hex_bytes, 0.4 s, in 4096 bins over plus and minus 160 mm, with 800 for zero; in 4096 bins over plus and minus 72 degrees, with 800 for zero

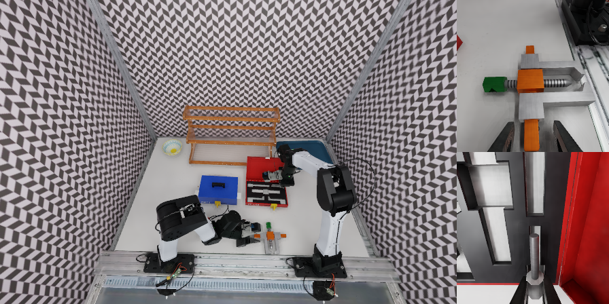R 272 863 498, 0 100 0, 7 0 100, 15. L 115 885 250, 87 50 -1, -1 1 -100, 41. Camera 908, -1 77 64, 100 1 0

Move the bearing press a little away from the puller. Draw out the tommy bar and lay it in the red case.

800800800800800800FFF7F67FC8038008008008F0
